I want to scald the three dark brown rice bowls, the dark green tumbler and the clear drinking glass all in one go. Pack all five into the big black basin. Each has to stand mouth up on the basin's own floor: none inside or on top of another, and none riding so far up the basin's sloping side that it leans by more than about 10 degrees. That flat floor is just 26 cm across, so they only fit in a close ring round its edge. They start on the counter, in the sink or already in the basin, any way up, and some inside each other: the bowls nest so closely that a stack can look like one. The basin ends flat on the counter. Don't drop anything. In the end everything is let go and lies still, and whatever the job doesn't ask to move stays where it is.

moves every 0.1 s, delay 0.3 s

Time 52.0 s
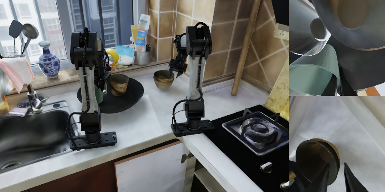C532 R539653549482593533593527477033 L437654507503600502596498472005

hold
hold
R500501499499499500467 L500499500500500500516
R500501499499499500467 L500499499500500500516
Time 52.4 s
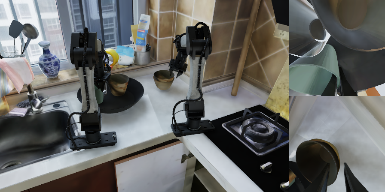C532 R539653549482593533593527477033 L437654507504600503596497472005

R500501499500499500488 L500499499500500500512
hold
L500487499
L499475499
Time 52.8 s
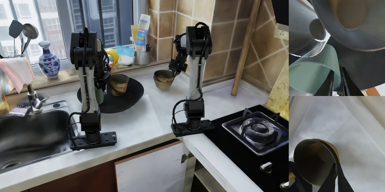C532 R539653549482593532594526476005 L437654507504600503596497472019

R499487500 L497463498501499500500
R500475500 L495453498503497500500
R500458500501495501496 L488444492507494500500
R500441501502492502496 L483436486510491501500
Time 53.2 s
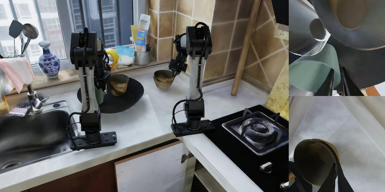C532 R539653549482593532594526476005 L437652507504600503596497472020

R491429496505486503496 L477430482514489501513
R481424488505480504496 L475428481516487501513
R464438470503477504496 L473430479517486501531
R450448457503476505496 L473432479517486500525
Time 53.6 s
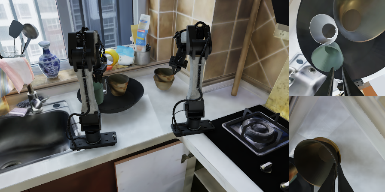C532 R539646549482594529595524480005 L432638507503599511597500477023

R437459448502475505496 L474434479517486500536
R435466446502476506496 L476435479517487500524
R440476446500478505496 L482443481515489500526
R444484447499480505496 L486451483514491500514
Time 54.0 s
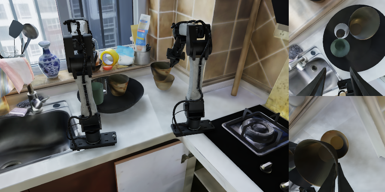C532 R530634543478594526597523498005 L422618502498595530600505492062

R445487449499481505496 L494468489509495500507
R445488450500482505496 L500481493505498500500
R444490452500483505496 L504487496503500500500
R444493455501485505496 L503488497503500500500
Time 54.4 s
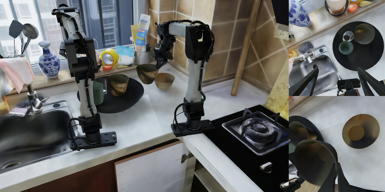C532 R510631528472595517594524523005 L415603497493590543600506505092

R443497462501486506496 L502488498504500500500
R441501469502488506496 L502488498504500501500
R438506478503489506496 L501489498504499501500
R434513484503489505496 L501491498
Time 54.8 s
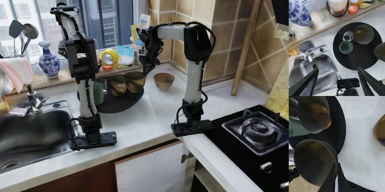C532 R492633512470595507587524544005 L415602496493590543600505506092

R433513488504489506496 L501495499
R432508492505490508496
R438496498506492510496
R445489502506494511496
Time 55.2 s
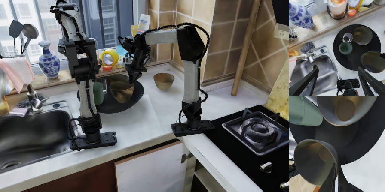C532 R475641500471596499578524558005 L415599496492588546600506506092

R462484506506498510496
R476481508505500509496
R484480508504502508496
R486480508503502508496
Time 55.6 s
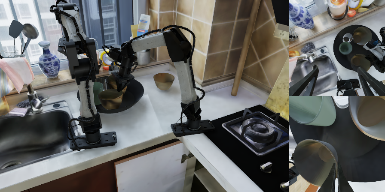C532 R460648496471596497570524567005 L415598496492588547600506506092

R486480508503502508496
R486480507503502508496
R487481506503501507496
R490485505502501506496
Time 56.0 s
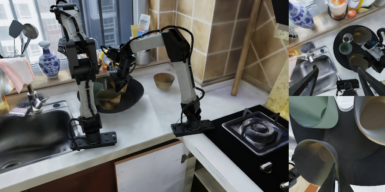C532 R458648496470595498570524568005 L415598496492588547600505507092

R495490502501500504496
R499494500
R500495499
R500495499
